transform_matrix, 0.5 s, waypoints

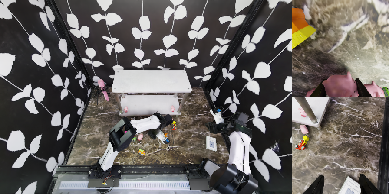R 251 -372 180, 62 18 -77, 27 -96 -1, 58. L 233 -5 37, 7 11 -99, -78 63 1, 44. Camera -110 60 906, 63 -1 -78, 0 -100 1
right matrix: 0.741 0.268 0.615 0.251 0.200 -0.963 0.179 -0.372 0.641 -0.010 -0.768 0.180; gripper: 0.058
left matrix: -0.626 -0.777 0.072 0.233 -0.769 0.630 0.109 -0.005 -0.131 0.013 -0.991 0.037; gripper: 0.044

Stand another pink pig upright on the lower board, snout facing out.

right matrix: 0.741 0.268 0.616 0.251 0.200 -0.963 0.178 -0.372 0.641 -0.009 -0.767 0.180; gripper: 0.059
left matrix: -0.129 -0.987 -0.099 0.242 -0.842 0.162 -0.514 -0.049 0.524 0.017 -0.852 0.090; gripper: 0.041
